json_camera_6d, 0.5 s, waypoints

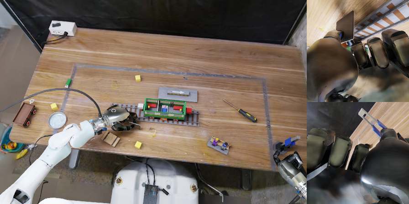R 573 208 1025, 38 -55 74, 91 35 -21, 39, tips 33 -133 245, 35 -183 245, 32 -137 144, 51 -142 133, 63 -144 118. L -89 106 1154, 52 43 73, 31 -90 31, 7, tips -37 156 230, -38 171 229, -17 148 143, 1 156 132, 19 161 122. Camera 1135, 0 -44 -90
{"right": {"position": [0.573, 0.208, 1.025], "rotation": [0.143, -0.761, -0.633, 0.913, 0.348, -0.211], "gripper": 0.039, "thumb": [0.033, -0.133, 0.245], "index": [0.035, -0.183, 0.245], "middle": [0.032, -0.137, 0.144], "ring": [0.051, -0.142, 0.133], "little": [0.063, -0.144, 0.118]}, "left": {"position": [-0.089, 0.106, 1.154], "rotation": [-0.795, -0.065, 0.603, 0.309, -0.899, 0.311], "gripper": 0.007, "thumb": [-0.037, 0.156, 0.230], "index": [-0.038, 0.171, 0.229], "middle": [-0.017, 0.148, 0.143], "ring": [0.001, 0.156, 0.132], "little": [0.019, 0.161, 0.122]}}

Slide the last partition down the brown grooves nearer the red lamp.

{"right": {"position": [0.573, 0.208, 1.025], "rotation": [0.144, -0.761, -0.632, 0.913, 0.348, -0.211], "gripper": 0.042, "thumb": [0.033, -0.133, 0.245], "index": [0.036, -0.182, 0.245], "middle": [0.032, -0.137, 0.144], "ring": [0.051, -0.142, 0.133], "little": [0.063, -0.144, 0.118]}, "left": {"position": [-0.087, 0.106, 1.151], "rotation": [-0.918, -0.195, 0.346, 0.311, -0.894, 0.322], "gripper": 0.006, "thumb": [-0.037, 0.156, 0.230], "index": [-0.038, 0.171, 0.230], "middle": [-0.017, 0.148, 0.143], "ring": [0.001, 0.156, 0.132], "little": [0.019, 0.161, 0.122]}}
